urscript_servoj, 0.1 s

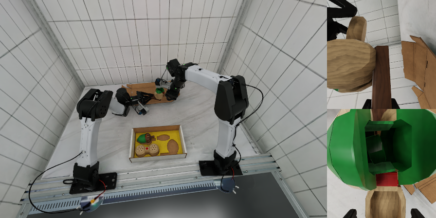R joints 30 109 97 -54 -4 -43, 409 -104 142, 33 23 -91, 89 -40 22, 56. L joints -17 136 70 68 62 100, 451 11 105, 19 -98 2, 22 2 -98, 17. Camera -164 -1 675, 66 -7 -75, -11 -99 0
servoj([0.5307, 1.9049, 1.6859, -0.9407, -0.0675, -0.7431]) # right
rq_move(101) # right
servoj([-0.2959, 2.3687, 1.2218, 1.1953, 1.0820, 1.7475]) # left
rq_move(208) # left

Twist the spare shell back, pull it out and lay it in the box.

servoj([0.5340, 1.9067, 1.6611, -0.8892, -0.0645, -0.7220]) # right
rq_move(100) # right
rq_move(249) # left
